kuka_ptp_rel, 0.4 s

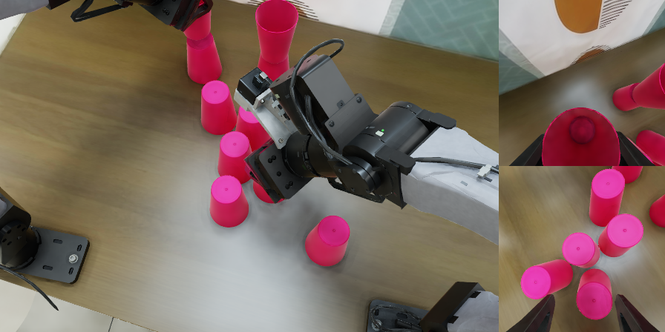R joints 55 74 50 -32 -4 2, 174 -33 116, 25 49 -84, 82 -56 -9, 64. L joints -27 85 70 -32 1 1, 370 124 183, 58 -31 -75, -48 -88 -1, 61. Camera -96 -68 705, 39 9 -92, 21 -98 -1

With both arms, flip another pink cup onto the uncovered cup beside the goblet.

R: PTP_REL {A1 0.12, A2 0.10, A3 0.00, A4 -0.21, A5 0.43, A6 -0.20}
R: GRIP(63.5)
L: PTP_REL {A1 0.15, A2 -0.03, A3 0.06, A4 0.04, A5 0.31, A6 0.20}
L: GRIP(59.3)
